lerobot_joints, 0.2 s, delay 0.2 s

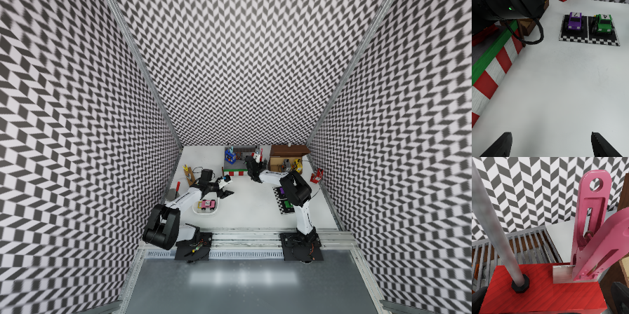R joints 37 122 77 17 52 22, 504 -90 131, 91 -30 -30, -32 -95 0, 105. L joints -16 76 37 -9 47 40, 266 102 127, 23 -83 -50, -96 -27 0, 71. Camera -112 59 896, 63 1 -77, 0 -100 -1
{"right_j1.pos": 36.7, "right_j2.pos": 121.7, "right_j3.pos": 77.0, "right_j4.pos": 17.1, "right_j5.pos": 52.2, "right_j6.pos": 22.5, "right_grip.pos": 99, "left_j1.pos": -16.2, "left_j2.pos": 76.3, "left_j3.pos": 36.9, "left_j4.pos": -8.7, "left_j5.pos": 46.7, "left_j6.pos": 40.5, "left_grip.pos": 67}

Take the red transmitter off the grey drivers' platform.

{"right_j1.pos": 36.2, "right_j2.pos": 121.9, "right_j3.pos": 77.7, "right_j4.pos": 17.8, "right_j5.pos": 50.1, "right_j6.pos": 21.5, "right_grip.pos": 100, "left_j1.pos": -16.2, "left_j2.pos": 76.3, "left_j3.pos": 36.9, "left_j4.pos": -8.7, "left_j5.pos": 46.7, "left_j6.pos": 40.5, "left_grip.pos": 66}
